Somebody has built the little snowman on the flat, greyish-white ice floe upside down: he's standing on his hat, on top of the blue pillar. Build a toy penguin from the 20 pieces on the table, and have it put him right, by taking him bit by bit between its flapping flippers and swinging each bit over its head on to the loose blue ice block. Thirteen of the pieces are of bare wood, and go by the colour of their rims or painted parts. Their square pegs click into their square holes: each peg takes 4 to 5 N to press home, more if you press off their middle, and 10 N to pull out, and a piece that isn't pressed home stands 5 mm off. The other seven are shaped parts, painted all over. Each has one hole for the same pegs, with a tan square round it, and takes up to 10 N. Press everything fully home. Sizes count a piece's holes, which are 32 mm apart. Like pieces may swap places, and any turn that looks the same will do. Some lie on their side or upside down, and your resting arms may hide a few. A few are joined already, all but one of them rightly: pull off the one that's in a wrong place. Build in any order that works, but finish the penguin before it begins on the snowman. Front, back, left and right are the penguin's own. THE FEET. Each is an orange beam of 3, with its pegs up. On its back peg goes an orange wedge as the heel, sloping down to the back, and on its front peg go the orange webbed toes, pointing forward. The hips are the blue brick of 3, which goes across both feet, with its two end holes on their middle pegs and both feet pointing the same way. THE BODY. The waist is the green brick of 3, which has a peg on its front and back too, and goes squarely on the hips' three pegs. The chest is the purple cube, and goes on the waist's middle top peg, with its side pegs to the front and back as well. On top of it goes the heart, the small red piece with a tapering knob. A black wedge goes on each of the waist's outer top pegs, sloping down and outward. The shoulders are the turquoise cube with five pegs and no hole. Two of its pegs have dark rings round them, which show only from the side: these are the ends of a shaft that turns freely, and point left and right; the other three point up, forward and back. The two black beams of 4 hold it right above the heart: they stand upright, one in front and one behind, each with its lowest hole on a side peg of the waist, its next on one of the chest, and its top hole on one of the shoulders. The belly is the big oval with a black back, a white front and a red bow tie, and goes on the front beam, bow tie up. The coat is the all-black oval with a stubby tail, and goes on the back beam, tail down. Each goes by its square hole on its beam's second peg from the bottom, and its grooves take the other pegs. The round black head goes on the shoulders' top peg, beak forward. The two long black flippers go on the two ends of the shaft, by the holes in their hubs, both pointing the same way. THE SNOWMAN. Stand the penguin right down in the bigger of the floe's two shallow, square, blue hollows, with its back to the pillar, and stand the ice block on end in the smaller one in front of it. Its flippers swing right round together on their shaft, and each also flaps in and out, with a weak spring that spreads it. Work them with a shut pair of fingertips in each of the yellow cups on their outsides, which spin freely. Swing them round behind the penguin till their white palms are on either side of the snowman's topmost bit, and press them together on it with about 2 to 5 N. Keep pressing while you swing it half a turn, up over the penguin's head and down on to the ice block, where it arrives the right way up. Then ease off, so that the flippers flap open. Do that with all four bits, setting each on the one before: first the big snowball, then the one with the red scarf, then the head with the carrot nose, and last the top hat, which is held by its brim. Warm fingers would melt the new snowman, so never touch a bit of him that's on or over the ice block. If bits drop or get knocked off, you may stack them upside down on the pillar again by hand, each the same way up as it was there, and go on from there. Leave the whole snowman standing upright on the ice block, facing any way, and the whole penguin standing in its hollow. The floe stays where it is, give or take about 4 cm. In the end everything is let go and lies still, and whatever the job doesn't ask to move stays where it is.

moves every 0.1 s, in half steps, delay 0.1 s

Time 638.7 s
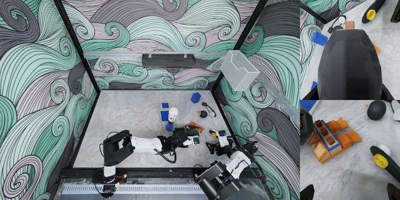C548 R605697334478562575596501527098 L558686341564546561526562426078

R515496503498502494500 L550386533502476408490
R515496503498502494500 L547384530502478408490
R515496503498502494500 L546382532503478405490
R515496503498502494500 L545384530503480405490
